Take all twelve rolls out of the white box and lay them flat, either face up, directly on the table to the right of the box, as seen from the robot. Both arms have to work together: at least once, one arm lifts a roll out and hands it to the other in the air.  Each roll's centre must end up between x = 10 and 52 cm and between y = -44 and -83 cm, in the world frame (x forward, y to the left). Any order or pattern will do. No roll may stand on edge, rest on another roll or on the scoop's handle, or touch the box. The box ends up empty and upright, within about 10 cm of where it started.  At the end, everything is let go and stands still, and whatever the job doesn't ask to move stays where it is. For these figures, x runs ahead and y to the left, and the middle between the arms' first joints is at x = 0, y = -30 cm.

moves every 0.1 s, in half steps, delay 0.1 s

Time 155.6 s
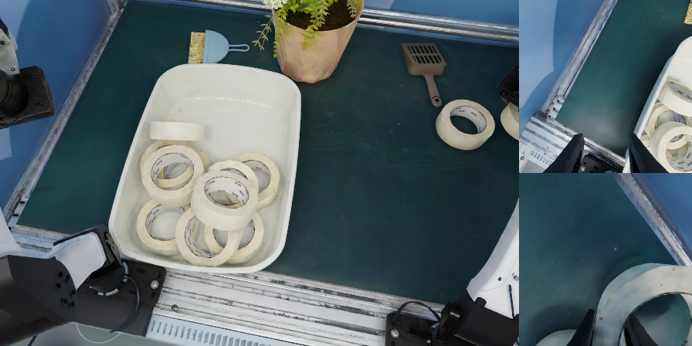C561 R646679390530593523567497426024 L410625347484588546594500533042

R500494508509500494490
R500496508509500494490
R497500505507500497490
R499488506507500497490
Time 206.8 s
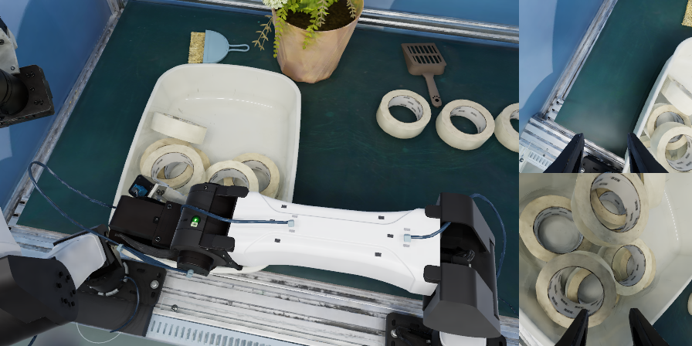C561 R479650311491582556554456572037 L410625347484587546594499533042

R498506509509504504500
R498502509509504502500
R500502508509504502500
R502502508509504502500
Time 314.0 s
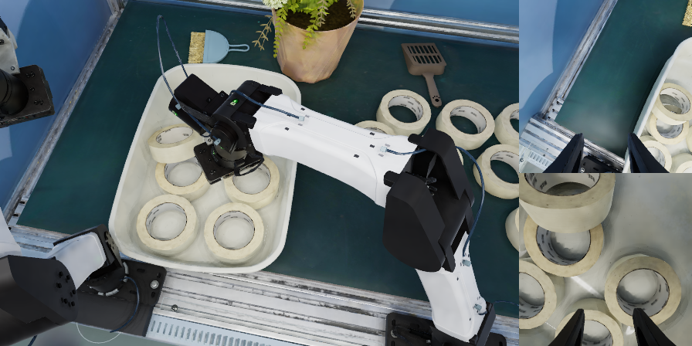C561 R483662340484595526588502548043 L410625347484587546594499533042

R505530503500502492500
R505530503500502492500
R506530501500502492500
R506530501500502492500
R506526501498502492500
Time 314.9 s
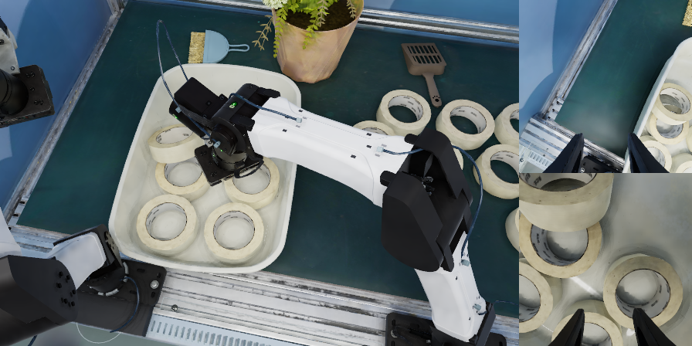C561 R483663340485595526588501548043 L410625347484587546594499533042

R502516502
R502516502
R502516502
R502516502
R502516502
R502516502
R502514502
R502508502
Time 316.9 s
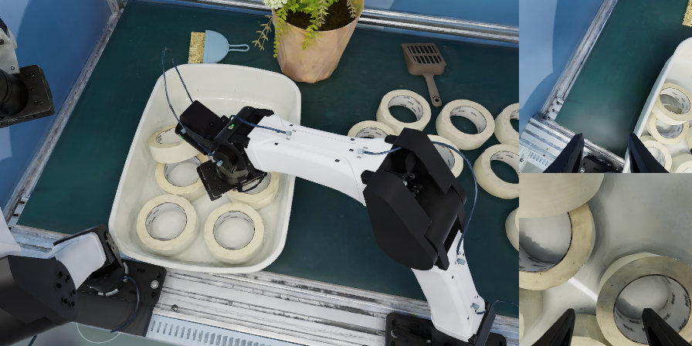C561 R485676339488596527588498547061 L410625347484587546594499533042

R494526511
R496524509
R497524507
R499524504
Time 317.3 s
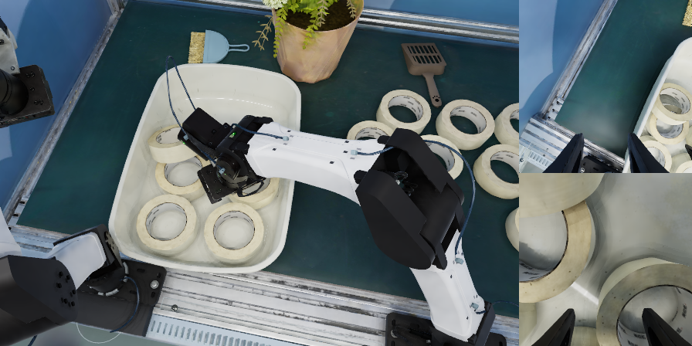C561 R484680340486595529588499547061 L410625347484587546594499533042

R501522504
R503520504
R503520504
R502516502
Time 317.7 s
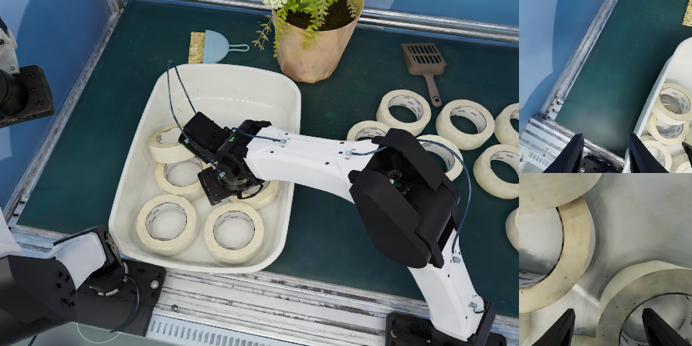C561 R484682340486595529588499547061 L410625347484587546594499533042

R504514501
R504510501
R504508501
R504506501
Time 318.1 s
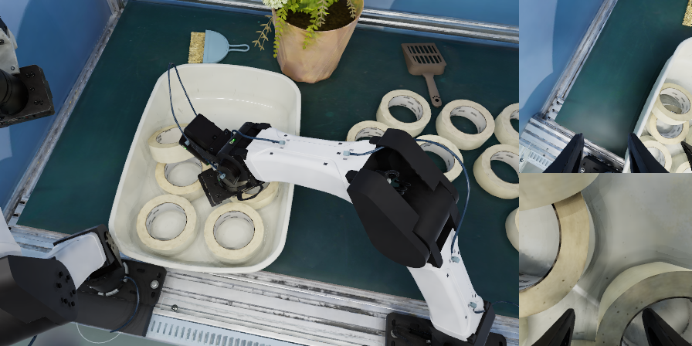C561 R484683341486595529588499547061 L410625347484587546594499533042

R504506501
R504506501
R504506501
R504506501
R504504501
R502504502
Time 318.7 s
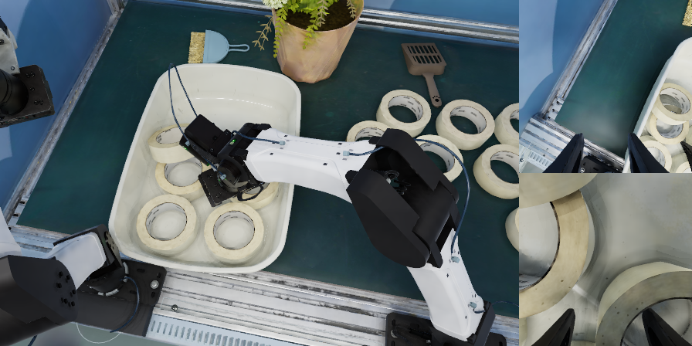C561 R484684340486595529588499547061 L410625347484587546594499533042

R502504502
R502502502
R502502502
R502502502
hold
R502502502
hold
R502502502
hold
R502502502500498498460
R502502502500498498460
R502500500500498498460
R500498500500498500476
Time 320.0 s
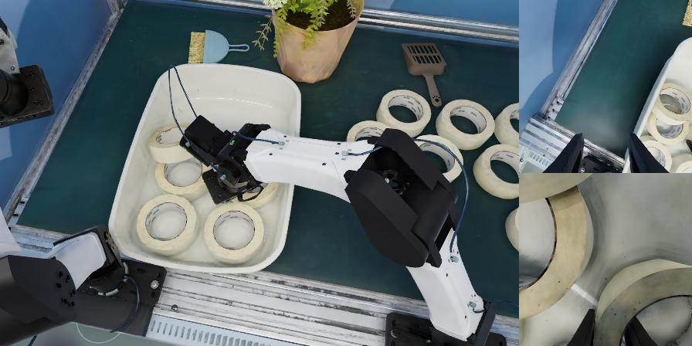C561 R484684340486595529588498547023 L410625347484587546594499533042

R500498500500498500477
R500498498500498500477
R500498498500500500477
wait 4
R500490500
R498480502
R498454502
R496428503
R493396503
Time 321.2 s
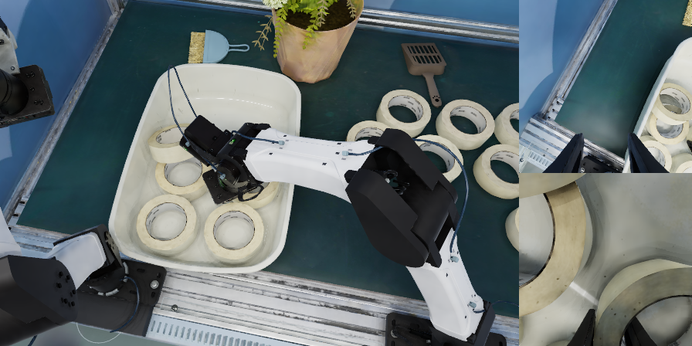C561 R485682340488595528588497547023 L410625347484587546594499533042

R493374505
R507362505
R523354504
R548366505500498502490
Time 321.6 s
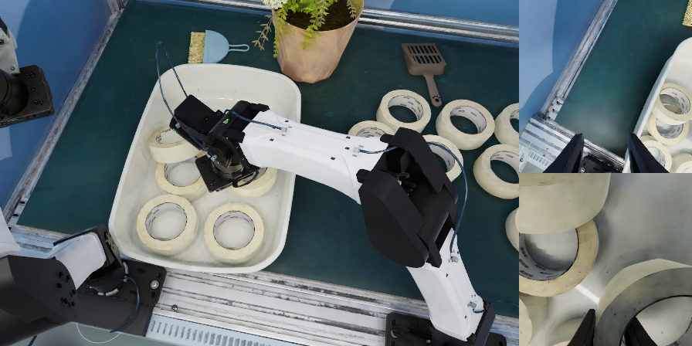C561 R483670341489595528588497547023 L410625347484587546594499533042

R570380513
R576400514500498502490
R581422511
R584442502498496500490
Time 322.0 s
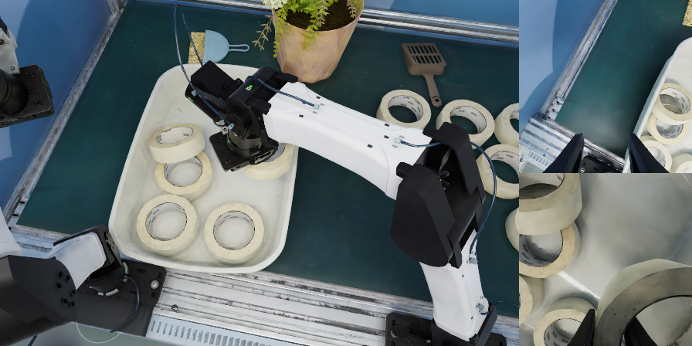C561 R494658346490595528589496545023 L410625347484587546594499533042

R587454500498494500490
R561454501499494504490
R561452501501494506490
R564452496503492507490
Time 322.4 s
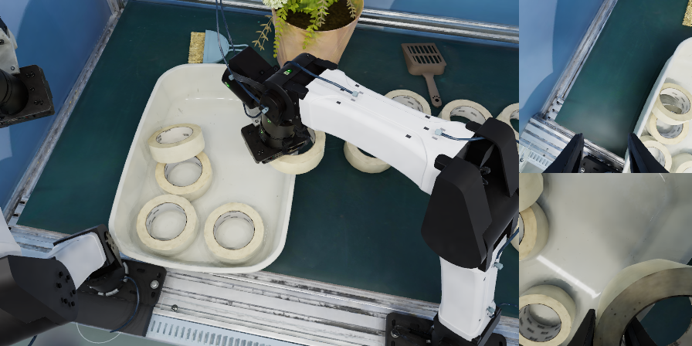C561 R507657347493597525589495545023 L410625347484587546594499533042

R578454493501492506490
R557452497504494509490
R557454499506494509490
R563462490505492507490
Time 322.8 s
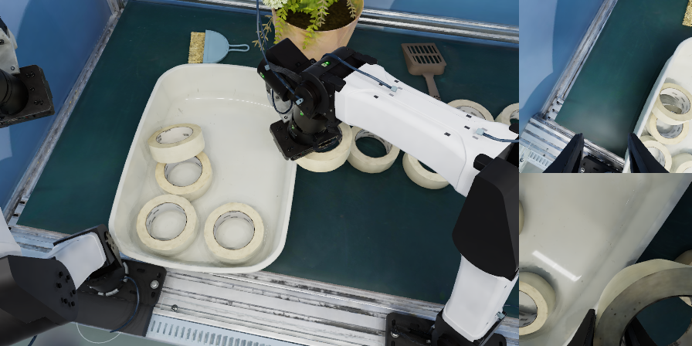C561 R519656347494597523589495545023 L410625347484587546594499533042

R574466484503492507490
R553462490506494509490
R553464490508494509490
R554470484506492509490
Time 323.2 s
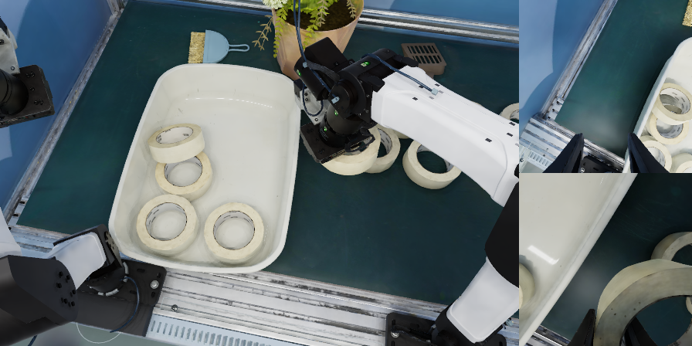C561 R530655345495598521589495545023 L410625347484587546594499533042

R568476475504492509490
R552472482506494509490
R549474480508494509490
R550480474508492509490
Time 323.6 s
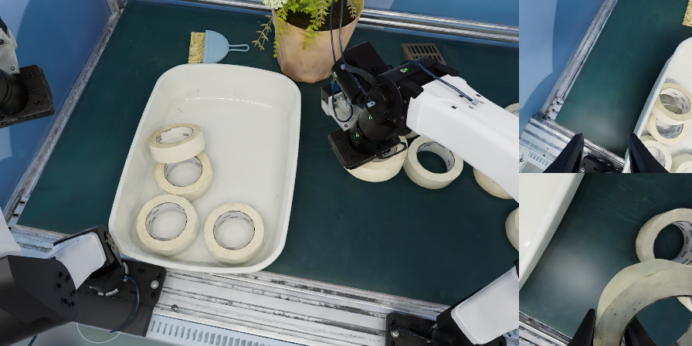C561 R542656341495598519589496545023 L410625347484587546594499533042

R560486464506492509490
R548480476508494509490
R545482479508494509490
R546490473508492509490
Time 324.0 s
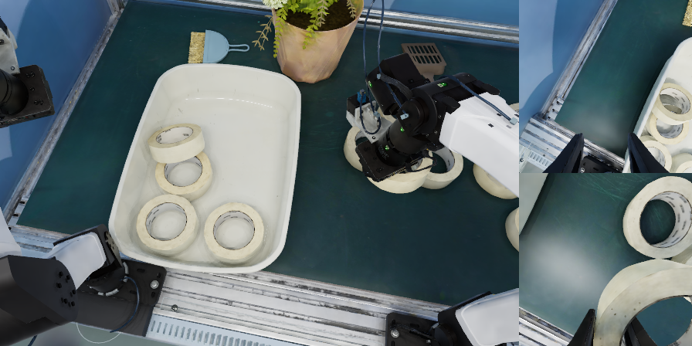C561 R553657336494598519589496545023 L410625347484587546594499533042

R558498462506492509490
R542490474508492509490
R542488484510492508490
R546492487510490508490
